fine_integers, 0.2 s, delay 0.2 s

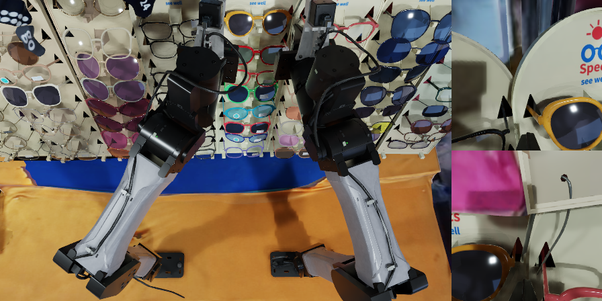R 434 -124 481, 99 8 -12, 8 -100 0, 0. L 426 26 491, 98 -17 -11, -17 -98 -3, 0. Camera 48 18 903, 33 -2 -94, -1 -100 2
43441,-12357,48094,-23102,-928,-20414,0,42555,2601,49085,22607,-2284,20380,0

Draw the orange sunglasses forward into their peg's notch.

44880,-12337,49300,-22528,-641,-21024,0,44084,2391,49830,22090,-1890,20830,0
